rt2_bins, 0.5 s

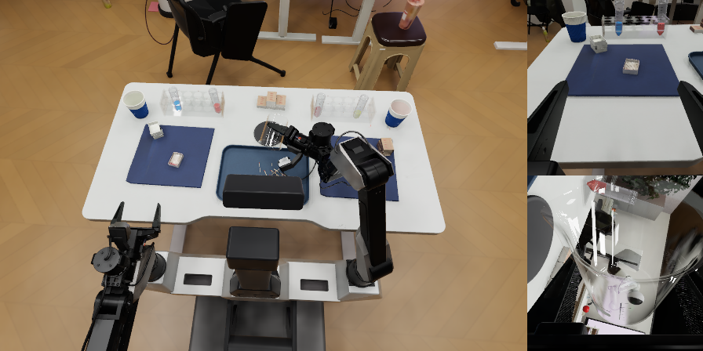R 410 -43 111, 53 84 -13, -15 25 96, 72. L 129 328 123, 100 -1 3, -1 -100 -3, 94. Camera -177 -21 909, 47 1 -88, 2 -100 1

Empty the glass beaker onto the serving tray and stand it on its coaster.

0 139 130 122 161 188 108 121 128 128 128 128 128 128 0
